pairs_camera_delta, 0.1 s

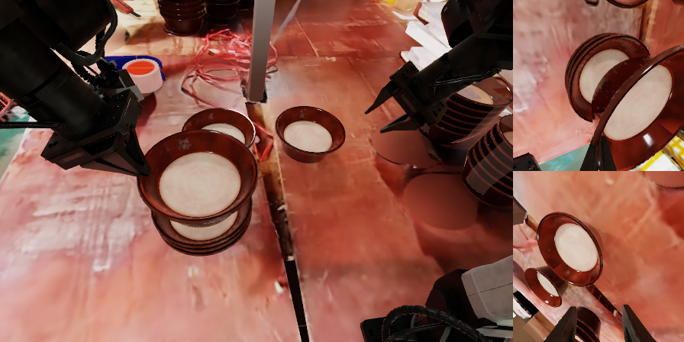R 230 -99 497, -42 34 84, 63 77 0, 41. L -154 -4 353, 36 57 74, 93 -30 -21, 2. Camera 465, 7 -63 -78

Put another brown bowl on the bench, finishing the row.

R: position x=+0 y=+0 z=+0 rotation rx=-0.1 ry=+0.1 rz=+0.1 grip=+1 | L: position x=+0 y=-1 z=-2 rotation rx=+0.3 ry=+0.0 rz=-0.3 grip=-2
